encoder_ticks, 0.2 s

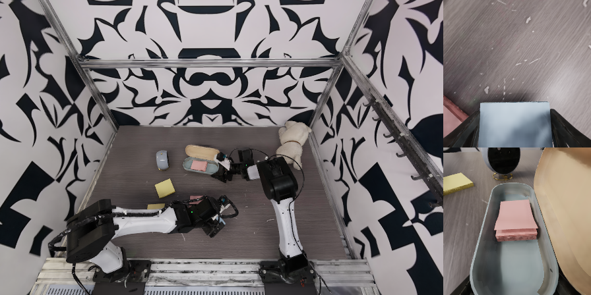R joints 16 135 74 20 -53 -34, 449 -27 12, 21 90 -39, 97 -23 0, 74. L joints -65 95 51 -13 -7 -10, 184 -38 51, 33 -43 -84, -79 -61 0, 75. Camera -118 -66 901, 62 1 -78, 1 -100 0
2227,3580,2887,2275,1446,1658,74,1305,3131,2623,1899,1974,1932,75

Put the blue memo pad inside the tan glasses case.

2227,3580,2887,2275,1446,1658,33,1368,3134,2668,1871,1971,1936,35
